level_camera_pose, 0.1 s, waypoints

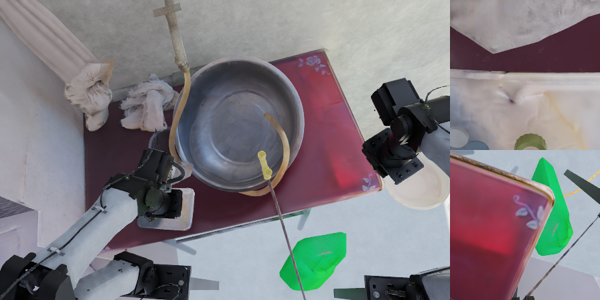R 242 725 249, -3 100 3, 51 4 -86, 5. L -260 822 201, -1 99 11, 100 2 -6, 30. Camera 855, -13 91 39, 99 14 0
R561681312497600503551504414005 L435705300499599511600502494030

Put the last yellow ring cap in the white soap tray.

R561681312498600503551504414037 L434696301499599511600501495043
